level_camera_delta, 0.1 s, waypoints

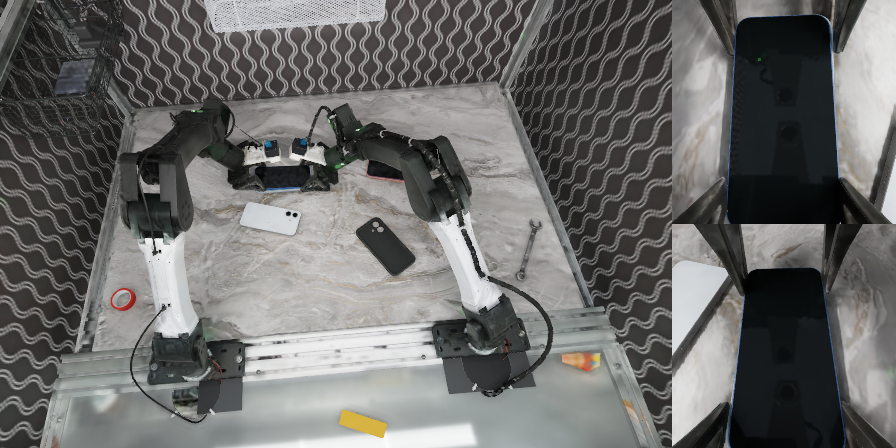R -101 834 572, -79 60 -8, -8 2 100, 77. L -210 819 562, 50 86 7, 9 3 -100, 71. Camera 848, -2 89 46, 100 2 0

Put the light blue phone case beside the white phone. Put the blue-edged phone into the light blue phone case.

R498500498501499501459 L501500500500500500490
